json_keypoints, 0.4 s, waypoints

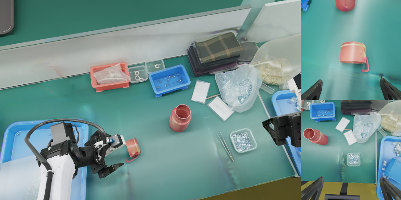R 279 -274 309, 48 0 -88, 1 -100 0, 92. L 343 165 65, 11 -67 -73, -98 -18 1, 92. Camera 192 77 810, 38 -8 -92, -21 -98 0
{"right": {"points": [221.9, -274.3, 413.9, 278.7, -218.1, 308.3, 280.0, -329.9, 308.7]}, "left": {"points": [329.5, 245.5, 153.0, 288.0, 154.6, 66.1, 398.0, 174.8, 64.5]}}

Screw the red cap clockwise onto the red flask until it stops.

{"right": {"points": [221.9, -274.3, 413.9, 278.7, -218.1, 308.4, 280.0, -329.9, 308.8]}, "left": {"points": [329.1, 243.4, 152.1, 287.3, 150.8, 67.2, 397.5, 169.6, 66.1]}}
